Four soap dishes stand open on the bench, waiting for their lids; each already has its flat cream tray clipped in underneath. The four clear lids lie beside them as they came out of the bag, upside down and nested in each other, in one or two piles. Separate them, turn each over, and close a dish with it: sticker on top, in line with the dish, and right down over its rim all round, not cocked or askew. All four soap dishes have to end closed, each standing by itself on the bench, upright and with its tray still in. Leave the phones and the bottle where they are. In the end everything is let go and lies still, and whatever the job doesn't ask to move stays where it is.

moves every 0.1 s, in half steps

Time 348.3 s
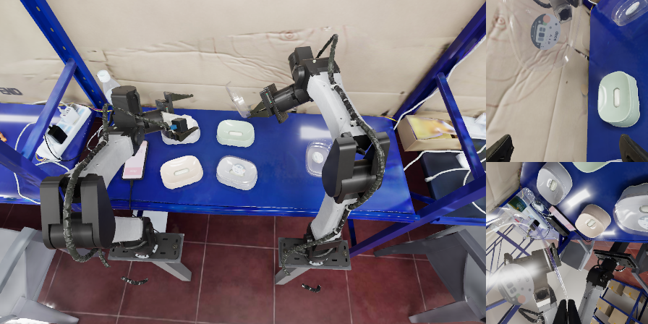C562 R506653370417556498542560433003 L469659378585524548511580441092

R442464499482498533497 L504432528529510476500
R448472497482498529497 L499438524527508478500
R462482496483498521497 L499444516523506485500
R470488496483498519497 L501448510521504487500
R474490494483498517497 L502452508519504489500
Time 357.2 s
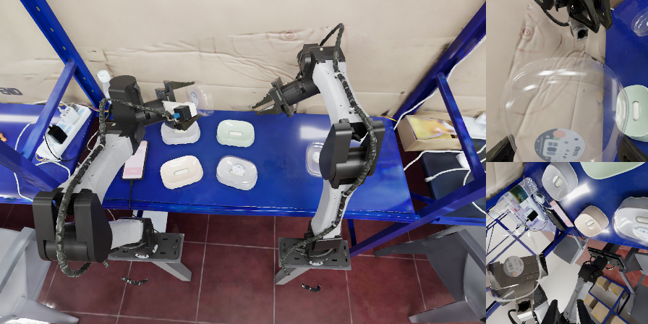C562 R513653373418556493550567445018 L472647378582523553516579441087

R579554477534478458505 L449572513456484539490
R579552473534478458505 L449580515454484541490
R578548471538478458500 L451584515452484541490
R579542475542478457500 L451580515454484541490
R579542479542478457500 L451574515456484541490
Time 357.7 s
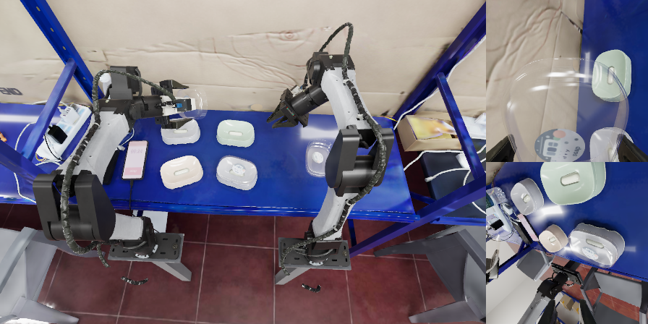C562 R525663369434575497571562465022 L464657383569552551506566425087

R579544483542478457500 L451572513456484541490
R577548487540480458500 L453572513456484541490
R577550487540480458500 L457572513456484541490
R577548487542480457500 L461572510456484541490
R578544489541478455500 L462570508456486541490
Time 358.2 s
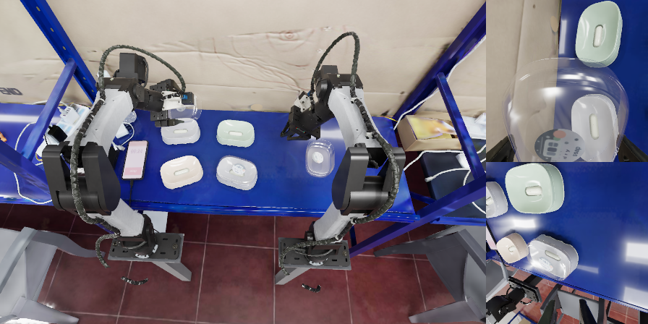C562 R536672363452587508586549487022 L457668388549576542503547412087

R578544493543478455500 L464568508456486541490
R578544495541478455500 L464568506456484539490
R576548495541480455500 L464570502456484539490
R576546497541480455500 L466570500454484539490
R574546500543480455500 L468570498454482539490
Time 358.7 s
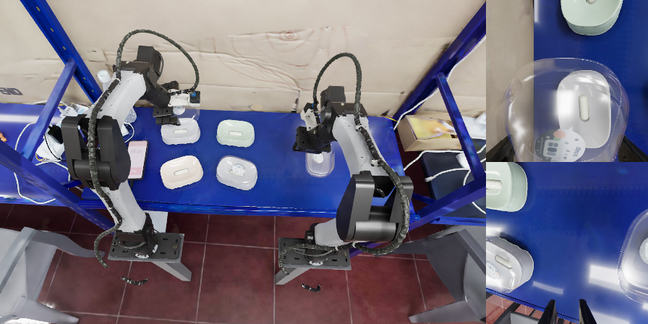C562 R547682358470593523596529507022 L452680394528592527503528404087

R570540504542482457500 L470564496456484537490
R557526511532486466500 L475550485464488530490
R547520515528488470500 L477544481467488526490
R543518515527490474500 L481536479471490524490
R540522506523490475500 L485536483471492522490
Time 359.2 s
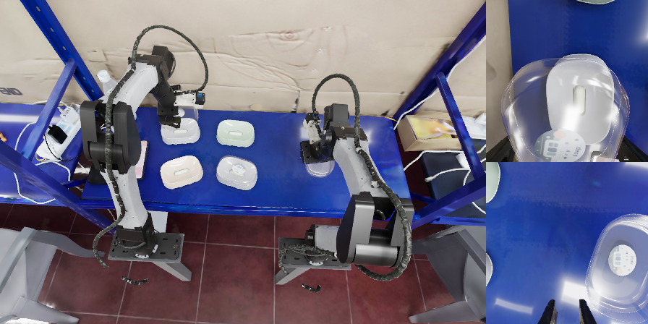C562 R554689357483591537598511519022 L449687395512598514507514401087

R536518504521492477500 L487534483473494520490
R529508508517494483500 L487526481477496515490
R527508508515496485500 L489522479479496513490
R525508509513498485500 L491520479481496513490
R524514505513498485500 L493524482479496513490
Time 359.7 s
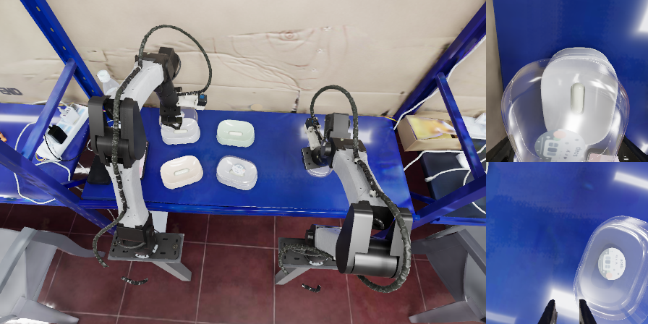C562 R557692357487589543597502524022 L448691396505600508510508401087

R522514503513498485500 L493528480477496513490
R522512505511498485500 L491528481479498513490
R520506507509498487500 L491520479481498511490
R519500509507500490500 L493514476485500509490
R516498505506500492500 L495508480486500507490
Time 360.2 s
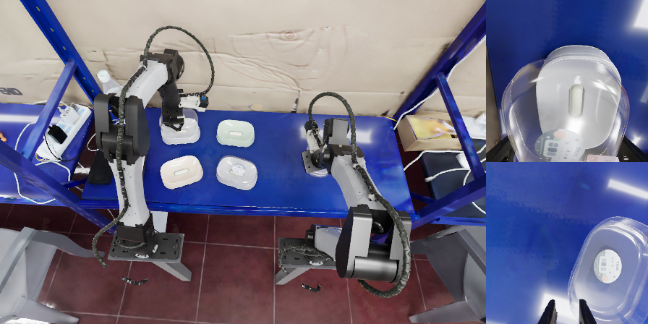C562 R558694357490588547596497526022 L448693396501600504512504401087

R514500503504502494500 L495508480486502505490
R514500501504502494500 L495508480486502505490
R514502499502502496500 L495510480486502505490
R512502499 L495510482488502505490
R508500500 L497508484490502505490
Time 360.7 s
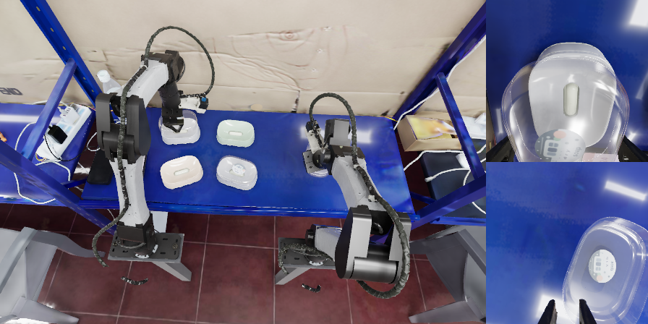C562 R559694357492587548597495526022 L448694394499600500512500401087

L497504490494502502490
hold
hold
hold
hold
R498516500502502500500 L502504502504502502490
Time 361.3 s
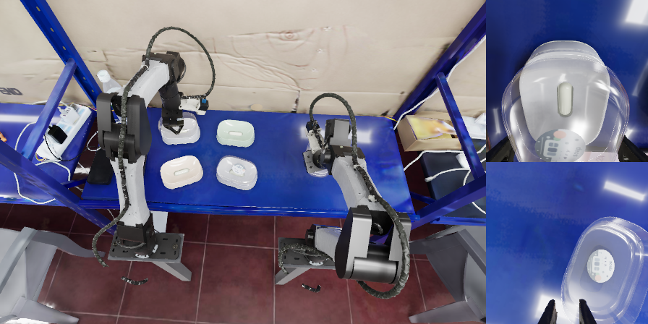C562 R559694358493587548597494526022 L448694393498600498512498401087

R494530502 L504508502506502504490
R494540502 L502512500506502504490
R496536508 L502514498
R497524512 L500506500
R497520510 L500502504506498500490
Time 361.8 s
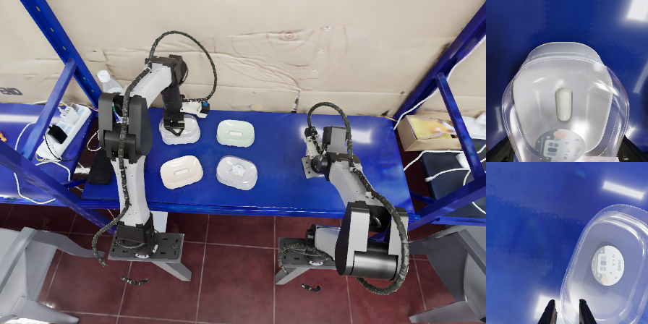C562 R560700357494587549597493525022 L448697393496600498510499401087

R496516508 L500502504506498500490
R496516506 L500504500
R496514504 L500504498
R494510504 L500504498
R494508502
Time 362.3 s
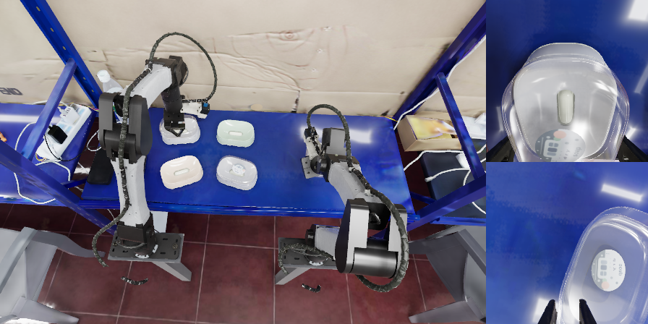C562 R560702358494586550597492525022 L448698393496600499510499401087

R494508500 L500502500
R494508500 L500502500
R494508498 L500504498
R496506500 L500504498
R496504500 L500506498
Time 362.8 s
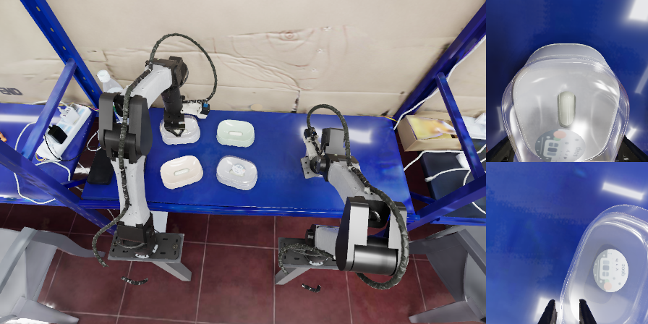C562 R560703358494587549597493524022 L448699393496600499510500401087

L500508498
L500510498
L500512498
L500510498
L500506498
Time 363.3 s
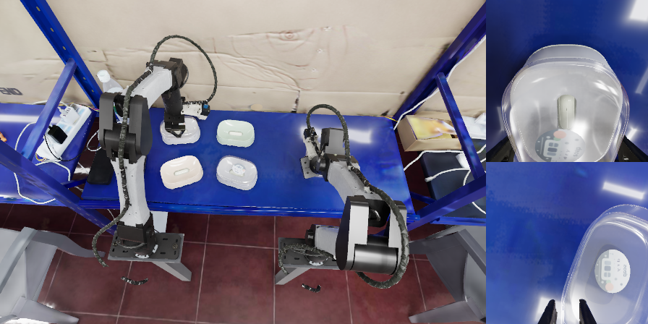C562 R559703358493587549597494524022 L448700393496600500510500401087

L500504498
L500504498
L500504498
L500504498
L500504498
L500504498
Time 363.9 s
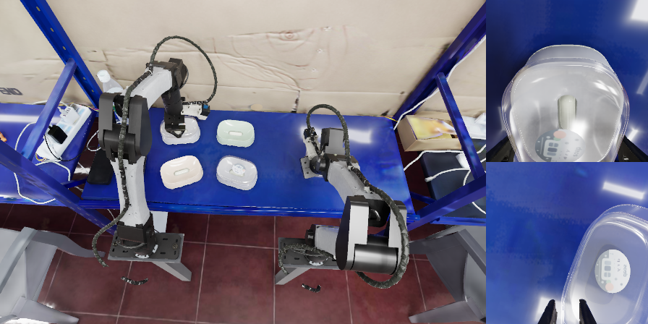C562 R559703358493587549597494524022 L448700393497600501510501401087

hold
hold
hold
hold
hold
R500500500500502500490 L500502498500500500514
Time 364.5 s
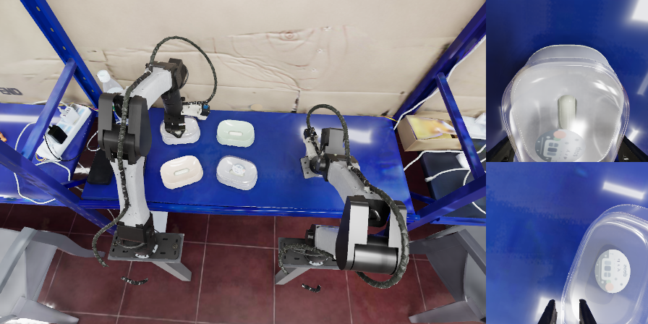C562 R559703358493587549597494524022 L448700393497600501511502401087

R500500500500502500490 L500500500500500500506
R500498500500502500481 L500496500500500500505
R500500500500502500487 L500484506
L502476506506502498500
L502470508508502498500
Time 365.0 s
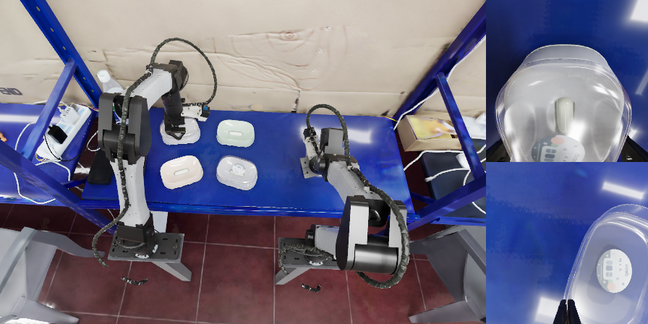C562 R559703358494587549597494524003 L448701393496600500511501401092

R500488502504500500500 L502460508510502497500
R500476502508500500498 L502450508512502497500
R500458504516500499498 L503438510516502497500
R500442506522500499498 L503428510518502497500
R498436504512502505498 L504422508521500491500
